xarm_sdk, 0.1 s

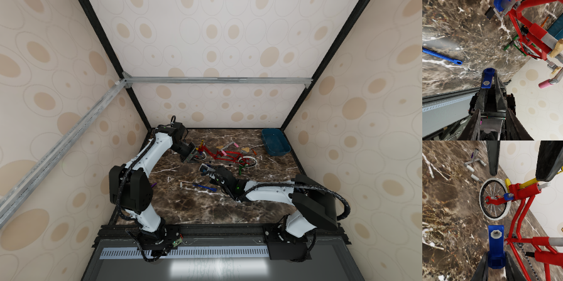R 297 52 136, 78 44 -44, 62 -51 60, 20. L 309 116 206, -7 -68 -73, 56 -63 54, 29. Camera -55 63 793, 65 -1 -76, -1 -100 1
right.set_servo_cartesian([297.4, 52.1, 136.0, 126.3, -42.4, 93.0])
right.set_gripper_position(182)
left.set_servo_cartesian([309.3, 115.8, 205.7, 143.5, 25.2, 24.3])
left.set_gripper_position(267)

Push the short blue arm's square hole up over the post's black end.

right.set_servo_cartesian([301.5, 59.5, 149.7, 122.1, -50.4, 93.2])
right.set_gripper_position(0)
left.set_servo_cartesian([309.3, 115.8, 205.7, 143.4, 25.3, 24.3])
left.set_gripper_position(262)
